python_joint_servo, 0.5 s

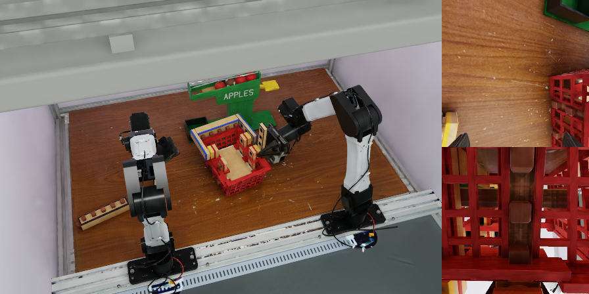R joints 16 106 57 -31 -76 101, 271 -71 113, -19 95 -25, -98 -20 0, 31. L joints -2 80 52 -36 24 -20, 315 225 111, 38 -42 -82, 11 -86 49, 71. Camera -598 311 1164, 65 -19 -74, -27 -96 1
right.servo_j([0.275, 1.852, 1.001, -0.539, -1.332, 1.755])
right.gripper.move(0.031)
left.servo_j([-0.039, 1.391, 0.907, -0.632, 0.419, -0.355])
left.gripper.move(0.071)

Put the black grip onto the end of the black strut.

right.servo_j([0.275, 1.826, 0.976, -0.492, -1.313, 1.802])
right.gripper.move(0.020)
left.servo_j([0.024, 1.419, 0.995, -0.806, 0.173, -0.662])
